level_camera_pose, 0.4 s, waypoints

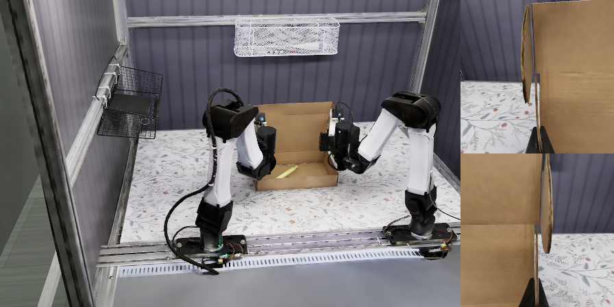R 341 730 1412, -3 3 100, 100 0 3, 1. L 80 730 1387, -16 2 99, 99 0 16, 1. Camera 889, 0 50 87, 100 0 0
R585682603497503600600500503001 L520682597484502599599500516001

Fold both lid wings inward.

R586682601497499600600499503000 L521683595486498599599501514000
